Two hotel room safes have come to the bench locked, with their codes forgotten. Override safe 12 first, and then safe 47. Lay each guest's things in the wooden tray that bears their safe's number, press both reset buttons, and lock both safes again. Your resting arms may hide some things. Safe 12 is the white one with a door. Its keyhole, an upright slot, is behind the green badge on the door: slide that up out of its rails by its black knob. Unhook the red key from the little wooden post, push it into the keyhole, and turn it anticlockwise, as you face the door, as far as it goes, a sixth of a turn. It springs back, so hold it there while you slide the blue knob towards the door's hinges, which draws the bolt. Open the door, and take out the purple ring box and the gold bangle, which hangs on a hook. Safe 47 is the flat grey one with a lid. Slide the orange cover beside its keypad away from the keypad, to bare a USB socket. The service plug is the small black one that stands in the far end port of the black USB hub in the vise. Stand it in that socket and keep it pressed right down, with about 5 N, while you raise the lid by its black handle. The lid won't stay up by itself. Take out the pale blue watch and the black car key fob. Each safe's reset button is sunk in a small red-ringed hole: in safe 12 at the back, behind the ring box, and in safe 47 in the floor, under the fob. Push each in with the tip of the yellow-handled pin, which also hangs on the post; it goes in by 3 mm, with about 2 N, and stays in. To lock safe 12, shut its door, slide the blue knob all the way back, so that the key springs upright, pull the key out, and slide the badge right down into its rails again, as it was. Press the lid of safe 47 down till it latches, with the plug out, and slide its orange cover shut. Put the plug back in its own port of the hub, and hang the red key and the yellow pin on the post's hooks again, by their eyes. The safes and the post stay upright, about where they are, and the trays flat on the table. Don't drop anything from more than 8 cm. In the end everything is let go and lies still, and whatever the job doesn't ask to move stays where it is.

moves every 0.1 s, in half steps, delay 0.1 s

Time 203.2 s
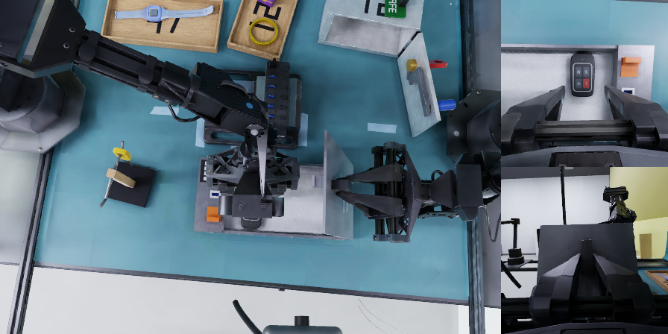C578 R534643273406466505505500600014 L501681272498591458400499503051

L502496496
L502498498
hold
hold
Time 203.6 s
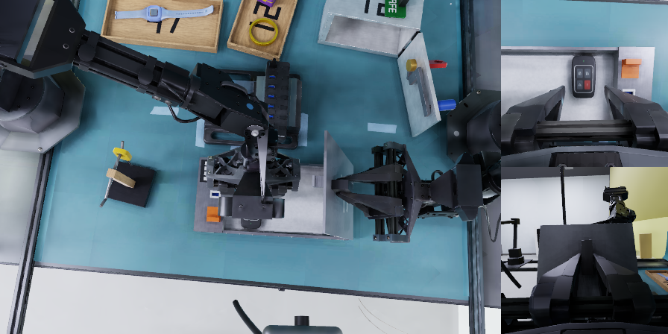C578 R534643273406466505505500600014 L501681271499590457400500503051

hold
L500518496
L499532492500502498500
L497534492
L493534493
L492534495
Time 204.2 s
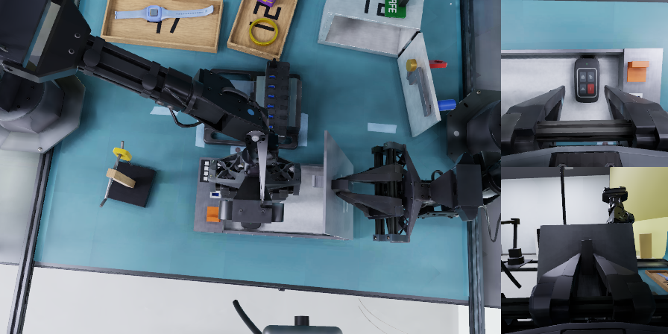C578 R534643273406466505505500600014 L502684270500590457400502504051

L492534497
L490530497
L490526497
L492526497
